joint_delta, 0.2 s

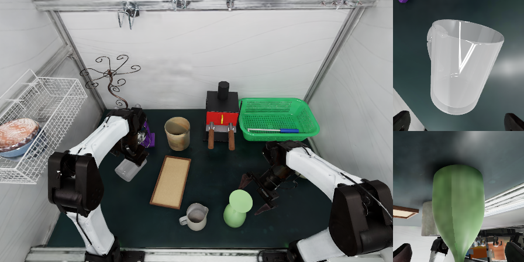R joints 10 89 59 -75 -38 65, 181 -164 110, -32 57 -76, -87 -50 -1, 94. L joints -9 107 90 -76 -16 11, 341 303 120, 0 28 -96, -34 -90 -26, 94. Camera -78 14 792, 65 1 -76, 1 -100 -1

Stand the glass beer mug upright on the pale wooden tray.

L467593608430450536501
